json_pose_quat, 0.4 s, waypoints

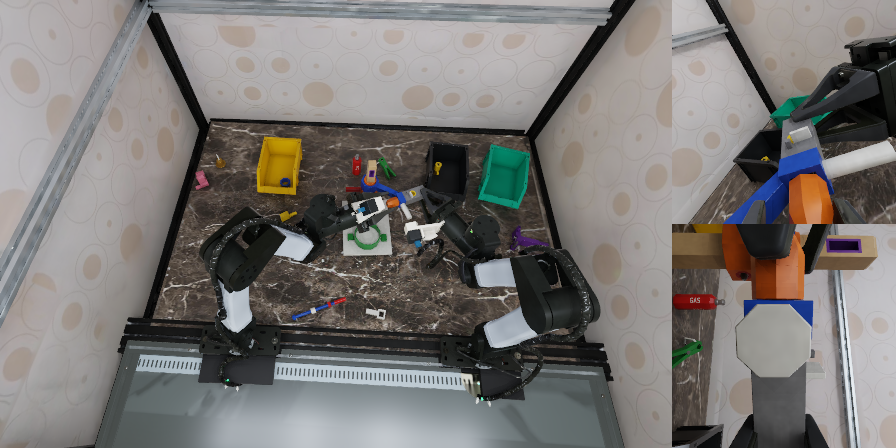R 353 -146 189, 78 63 3, -4 -1 100, 24. L 324 -51 193, 42 -91 1, -82 -39 -41, 39. Camera -156 48 978, 46 3 -89, 5 -100 0
{"right": {"position": [0.353, -0.146, 0.189], "rotation": [0.314, 0.294, 0.631, 0.645], "gripper": 0.024}, "left": {"position": [0.324, -0.051, 0.193], "rotation": [0.247, 0.498, -0.495, 0.667], "gripper": 0.039}}

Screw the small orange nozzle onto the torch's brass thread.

{"right": {"rotation": [0.311, 0.290, 0.633, 0.647], "gripper": 0.000}, "left": {"position": [0.324, -0.055, 0.190], "rotation": [0.248, 0.498, -0.501, 0.663], "gripper": 0.040}}
